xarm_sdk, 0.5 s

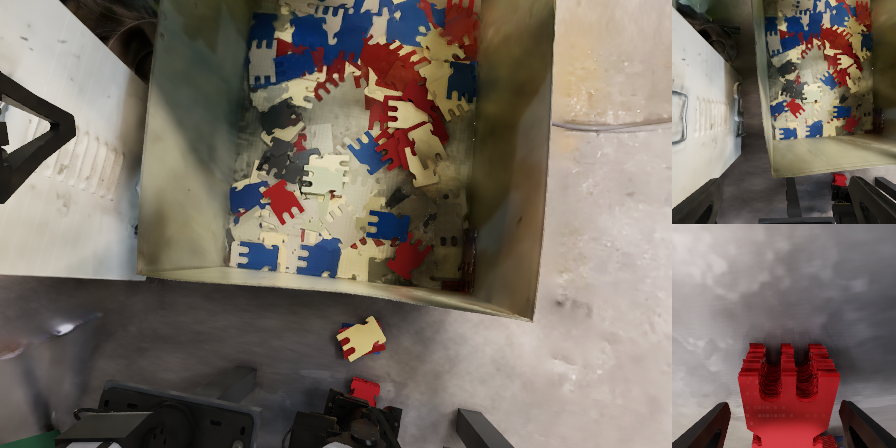R -5 -17 39, 1 0 -100, 9 100 1, 82. L 278 259 591, 45 -2 -89, 0 -100 3, 92. Camera 207 4 803, 16 11 -98, 16 -98 -8
right.set_servo_cartesian([-4.9, -16.9, 38.7, 179.7, 0.7, 174.6])
right.set_gripper_position(757)
left.set_servo_cartesian([277.9, 258.6, 591.0, 178.2, -26.6, 0.8])
left.set_gripper_position(850)

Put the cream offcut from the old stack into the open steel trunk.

right.set_servo_cartesian([43.2, -4.9, 97.8, 179.0, 0.4, 156.8])
left.set_servo_cartesian([277.8, 258.5, 591.2, 178.2, -26.6, 0.7])
